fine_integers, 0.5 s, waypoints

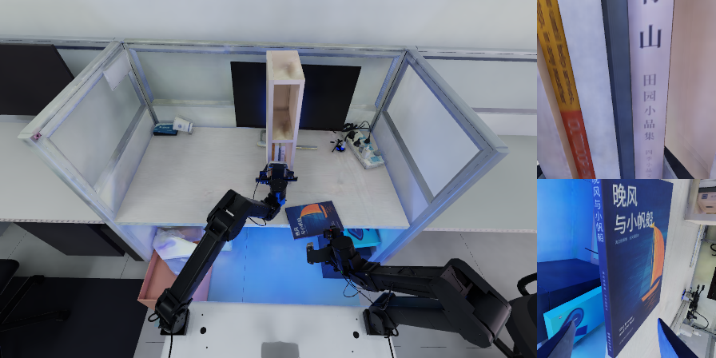R 266 -185 49, 79 16 -59, 58 12 80, 62. L 573 -1 107, 100 3 0, 3 -100 1, 71. Camera -124 45 863, 64 -2 -77, 0 -100 2
26631,-18459,4928,15053,18544,9357,6240,57333,-136,10698,-22112,-449,-22081,7136

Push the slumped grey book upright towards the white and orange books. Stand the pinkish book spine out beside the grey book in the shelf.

26617,-18473,4908,15024,18413,9384,6154,54933,263,10698,-22387,205,-22376,5832
